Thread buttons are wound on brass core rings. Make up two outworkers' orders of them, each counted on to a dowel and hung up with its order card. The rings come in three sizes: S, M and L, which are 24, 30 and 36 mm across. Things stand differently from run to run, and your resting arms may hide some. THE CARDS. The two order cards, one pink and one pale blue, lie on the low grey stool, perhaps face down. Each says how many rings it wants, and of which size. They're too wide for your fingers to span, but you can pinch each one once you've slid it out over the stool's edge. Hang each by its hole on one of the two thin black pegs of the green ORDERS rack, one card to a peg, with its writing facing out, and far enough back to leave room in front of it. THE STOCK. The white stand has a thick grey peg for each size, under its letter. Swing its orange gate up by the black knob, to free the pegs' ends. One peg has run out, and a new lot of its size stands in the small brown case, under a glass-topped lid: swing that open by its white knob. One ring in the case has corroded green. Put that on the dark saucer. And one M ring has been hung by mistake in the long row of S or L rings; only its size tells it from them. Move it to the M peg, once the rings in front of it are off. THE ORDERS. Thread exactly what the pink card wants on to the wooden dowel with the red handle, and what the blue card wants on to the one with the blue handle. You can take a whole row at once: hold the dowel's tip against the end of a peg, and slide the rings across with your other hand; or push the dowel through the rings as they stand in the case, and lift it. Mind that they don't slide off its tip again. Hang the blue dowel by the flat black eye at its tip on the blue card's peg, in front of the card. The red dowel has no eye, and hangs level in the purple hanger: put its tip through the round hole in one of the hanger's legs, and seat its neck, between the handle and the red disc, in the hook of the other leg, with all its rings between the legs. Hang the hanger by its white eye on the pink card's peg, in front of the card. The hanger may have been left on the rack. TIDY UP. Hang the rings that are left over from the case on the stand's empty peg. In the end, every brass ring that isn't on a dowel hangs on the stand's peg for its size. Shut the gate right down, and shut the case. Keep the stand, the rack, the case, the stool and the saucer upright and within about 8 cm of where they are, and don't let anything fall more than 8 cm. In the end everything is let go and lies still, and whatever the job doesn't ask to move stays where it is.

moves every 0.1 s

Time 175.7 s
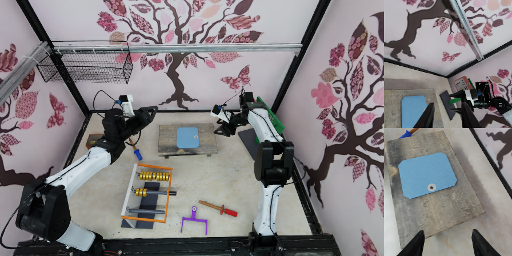C550 R529682403433571524528494596060 L462643396558508581552419471033

R464524486494480504500 L488525505493504486500
R466522487494480504500 L488531506493504486500
R466523486494481503500 L488540507491504486500
R466522485493481503500 L490544508491504487500
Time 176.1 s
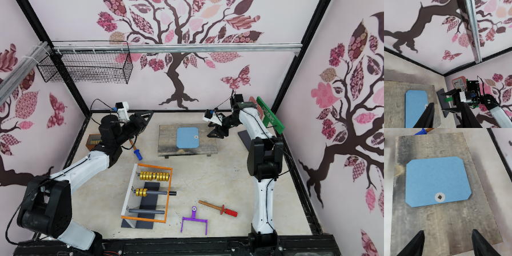C550 R520689403430570512511494599060 L457652396560508579541411478033

R466522484493481503500 L492546506491504487500
R473517484493485503500 L495532505494504490500
R481513483492489502500 L495530504496505488500
R488509484492494502500 L495529504497505485500
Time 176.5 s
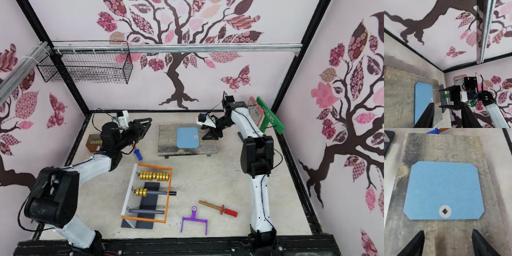C550 R514693402428569503498493600060 L454664397563508577531406485033

R492505488492496502500 L493539503495505485500
R492505488492497502500 L493546503493504487500
R493506488492498502500 L493544502493504488500
R493507487492498502500 L495530501496503491500
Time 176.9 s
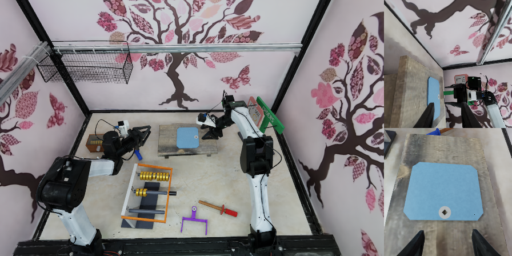C550 R514692403428569503497492600060 L451679398565508575519402493034

R493507487491498502500 L494531501496503491500
R493507487491498501500 L494530501496503491500
R494507488492498501500 L494534501495503492500
R495505491494499501500 L495534500494503493500
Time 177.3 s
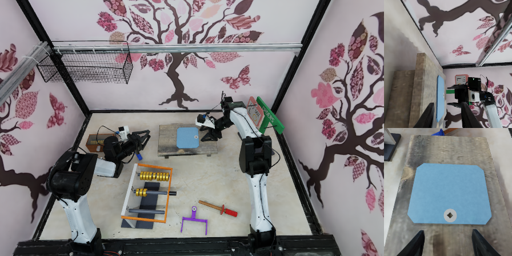C550 R512694401427568498495497600060 L449687398567507574512401498034

R498501494496500501500 L496527500495502494500
R500499498 L498519500497502495500
L498518500497502496500
L498518499497502497500
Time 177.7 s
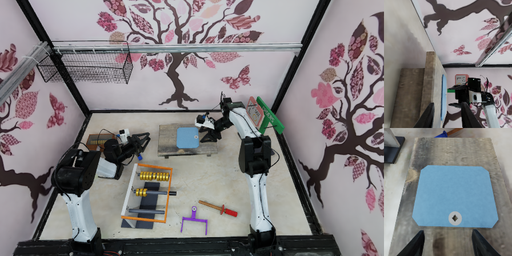C550 R512694399427568496495500600060 L448691398568506573508400501034

L497520500497501498500
L497520500497501498500
L497521500496501498500
L497521500496501498500
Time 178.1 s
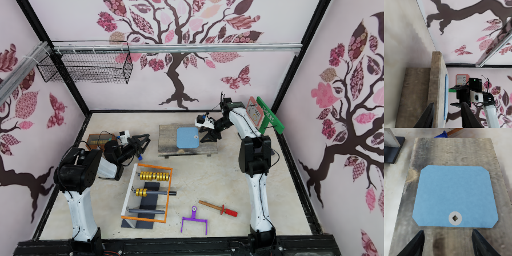C550 R512694399427568496495500600060 L448694398568506573506400503034

L497518500497501499500
L498515500
L499513500
L499512500
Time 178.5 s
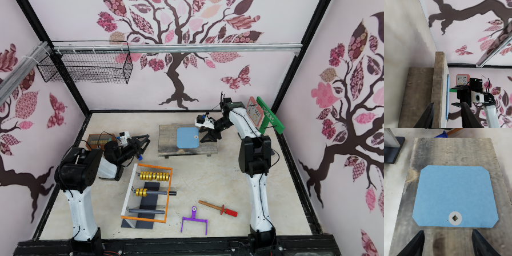C550 R512694399427568496495500600060 L447696398568506573506400503034

L499512500
L499511500
L500505500
hold
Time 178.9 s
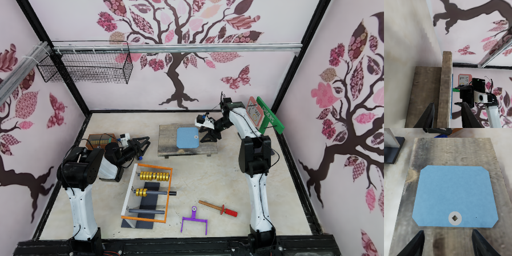C550 R512694399427568496495500600060 L447699398569508572506400505034

L500498501
hold
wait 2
R500502501501500499500
R500505502502500500500
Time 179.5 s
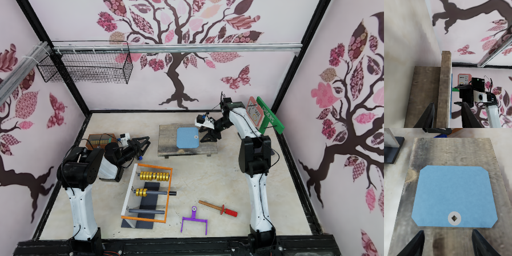C550 R511694400426568497495499600060 L447699398569507572506400505034

R501508501501500500500
R502511499
R501508498
R501507498
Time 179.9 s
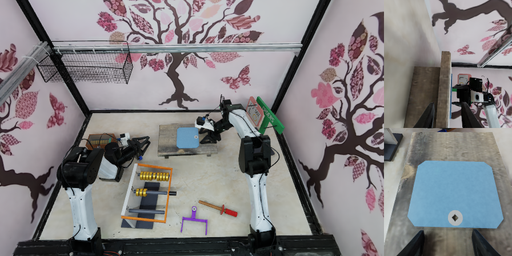C550 R511697399426567496495500600060 L447698398569507572506400505034

R500504499
R501505499500500499500
R500506500
R499507499
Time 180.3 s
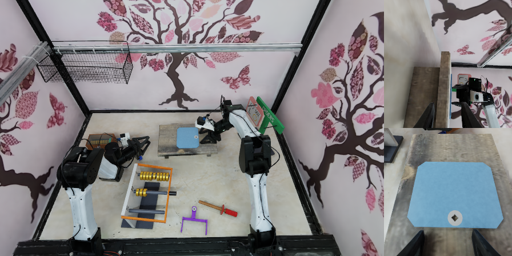C550 R511697400425566497496500600060 L447698398569507572506400505034

R494506500
R490506500500500499500
R484506499
R480506498500500500500
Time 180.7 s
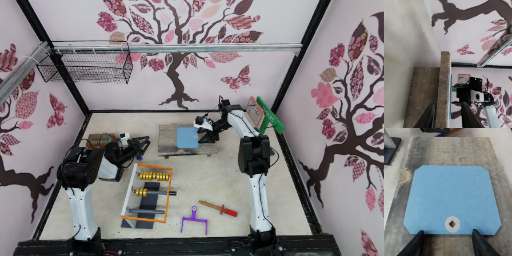C550 R509697400425566498496499600060 L447698398569507572506400505034

R478506497
R477506496499500501500
R475506496
R473506495500499500500
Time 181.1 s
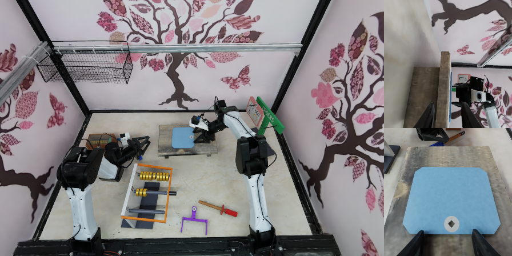C550 R502697400422563497496500600060 L447698398569507572506400505034

R474506495
R476506496500500500500
R478506497
R478506497500500500500
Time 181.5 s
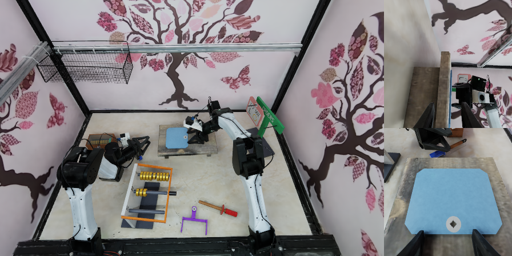C550 R495697400420560497496500600060 L447698398569507572506400505034

R476505496
R476505496500500500500
R477506498
R478506499500501500500
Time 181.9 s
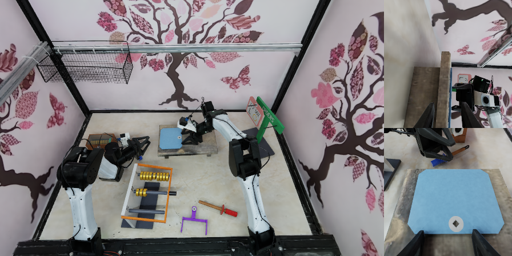C550 R488697398419559496495500600060 L447698398569507572506400505034

R478505500500501501500
R478506500
R477508500500501501500
R477509500
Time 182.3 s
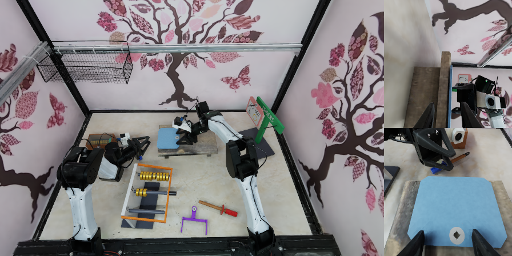C550 R481696398418557496495500600060 L447698398569507572506400505034

R481509500500500501500
R485510499
R494509499499500499500
R499507498
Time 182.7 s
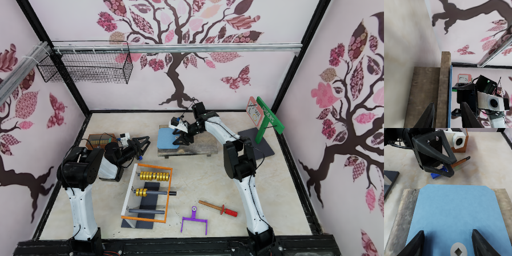C550 R478696397417556496495500600060 L447698398569507572506400505034

R503503498
R506499497
R507493495
R508488493
R507485492
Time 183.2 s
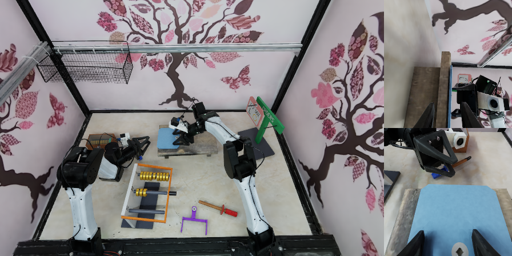C550 R478696397417556495495501600060 L447698398569507572506400505034

R507482493
R506482495
R505483497
R505483498503501499500
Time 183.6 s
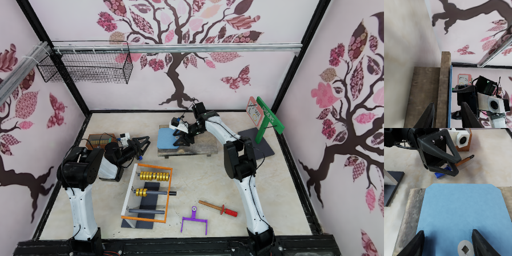C550 R479696395418557493494504600060 L447698398569507572506400505034

R504483499504500499500
R504483499504500499500
R504483500504500500500
R503484501505501500500
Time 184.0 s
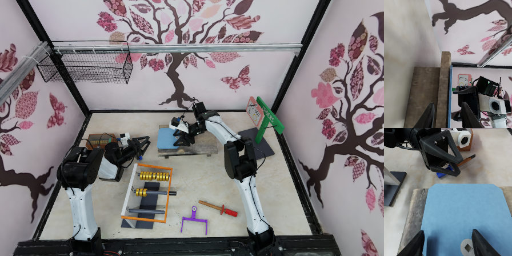C550 R479694394418557493494505600060 L447698398569507572506400505034

R503487503505501500500
R502493503504501500500
R501502503
R500508502
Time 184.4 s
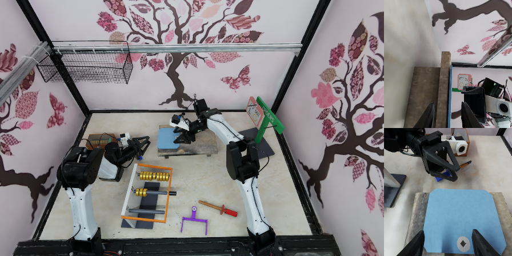C550 R480690395418557496495501600060 L447698398569507572506400505034

R500508501
R499505502
R499503501
R499503501
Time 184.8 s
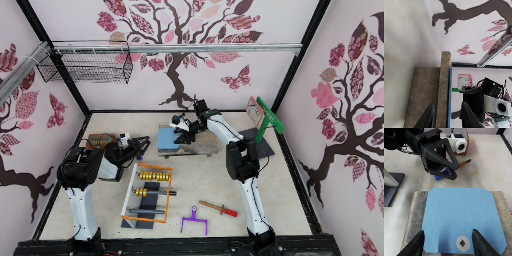C550 R480691395418557496495500600060 L447698398569507572506400505034

R499503500
R500503500
R500503500
R500503500
R500503500
R500503500
R500503500
R500503500
R500503500
R500503500
R507506498498499498500
R514509497498498495500
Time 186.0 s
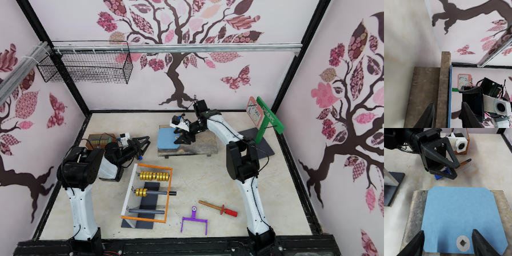C550 R480692395418558495495501600060 L447698398569507572506400505034

R521508502499498495500
R525506508500499495500
R521506510502500496500
R515508510503500498500
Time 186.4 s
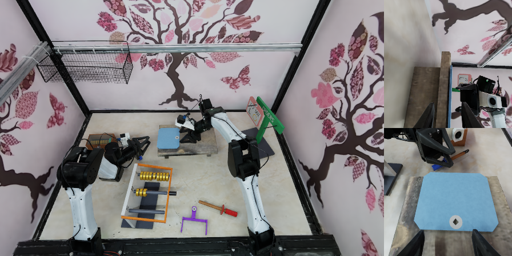C550 R487694398420560496495500600060 L447698398569507572506400505034

R507511504
R502513501501499499500
R499514499
R499515498
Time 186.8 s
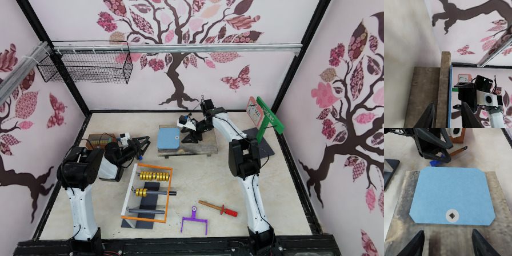C550 R489696399420561497495499600060 L447698398569507572506400505034

R500516497
R499515498
R499513498499500498500
R500512497
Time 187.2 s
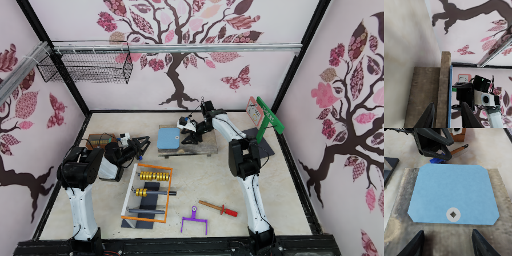C550 R489697399420560497495499600060 L447698398569507572506400505034

R497512497
R493512498498501499500
R489511498
R486511498
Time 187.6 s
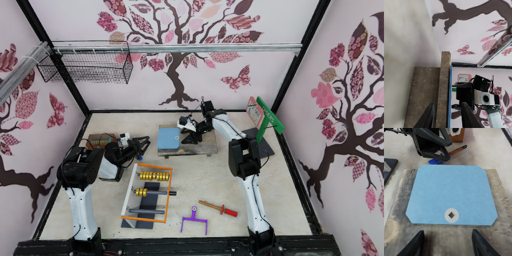C550 R488697400420560497496499600060 L447698398569507572506400505034

R482511497499500499500
R480511496
R479511495498500500500
R479512495
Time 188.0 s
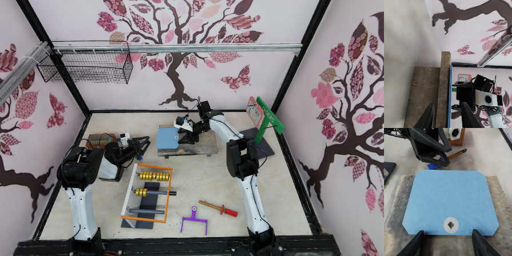C550 R484697400419559498496498600060 L447698398569507572506400505034

R479512495
R479512495
R482512494497499499500
R485512494498499498500
